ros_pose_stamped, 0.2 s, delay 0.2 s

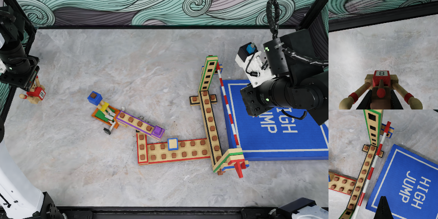R 291 -203 221, 48 13 -87, 43 -90 10, 0. L 385 430 122, -1 24 -97, 99 -15 -4, 26. Camera -3 7 717, 45 0 -89, 0 -100 0
right_pose: {position: {x: 0.2912, y: -0.2027, z: 0.2208}, orientation: {x: -0.940, y: -0.225, z: -0.257, w: 0.009}}
right_gripper: {position: 0.0000}
left_pose: {position: {x: 0.3854, y: 0.4299, z: 0.1225}, orientation: {x: -0.755, y: -0.644, z: -0.077, w: 0.095}}
left_gripper: {position: 0.0264}

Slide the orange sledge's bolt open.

right_pose: {position: {x: 0.3096, y: -0.1488, z: 0.2067}, orientation: {x: -0.907, y: -0.309, z: -0.287, w: -0.009}}
left_pose: {position: {x: 0.3778, y: 0.3793, z: 0.1736}, orientation: {x: -0.772, y: -0.622, z: -0.101, w: 0.087}}
left_gripper: {position: 0.0127}
